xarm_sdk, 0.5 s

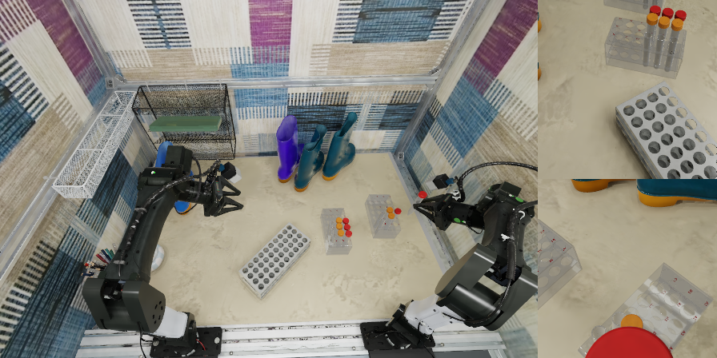R 308 -403 226, 64 52 -56, 63 -78 1, 14. L 302 143 297, 16 -82 -55, -98 -21 3, 44. Camera -107 58 887, 63 -1 -78, -3 -100 -1
right.set_servo_cartesian([307.9, -402.5, 226.0, 179.1, -55.6, 39.9])
right.set_gripper_position(132)
left.set_servo_cartesian([301.6, 142.9, 297.3, 177.1, -56.8, -75.5])
left.set_gripper_position(406)

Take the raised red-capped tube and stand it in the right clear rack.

right.set_servo_cartesian([305.1, -411.9, 177.7, 178.6, -57.5, 39.4])
right.set_gripper_position(96)
left.set_servo_cartesian([295.3, 146.1, 310.8, 178.0, -58.8, -76.7])
left.set_gripper_position(413)
